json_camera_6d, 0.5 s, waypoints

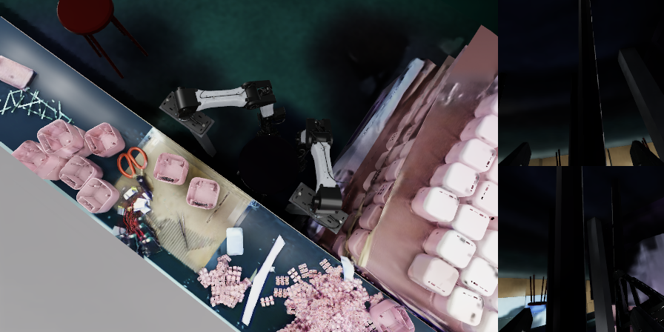R 113 -111 1450, 18 80 58, 98 -20 -2, 80. L 230 9 1467, -25 55 80, 74 64 -21, 82. Camera 1728, 0 -16 -99
{"right": {"position": [0.113, -0.111, 1.450], "rotation": [-0.096, -0.569, 0.817, 0.980, -0.199, -0.024], "gripper": 0.080}, "left": {"position": [0.230, 0.009, 1.467], "rotation": [0.625, -0.539, 0.565, 0.740, 0.639, -0.209], "gripper": 0.082}}

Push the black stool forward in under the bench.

{"right": {"position": [0.107, -0.105, 1.448], "rotation": [-0.104, -0.543, 0.834, 0.982, -0.190, -0.001], "gripper": 0.080}, "left": {"position": [0.224, 0.027, 1.464], "rotation": [0.611, -0.503, 0.611, 0.744, 0.628, -0.227], "gripper": 0.080}}
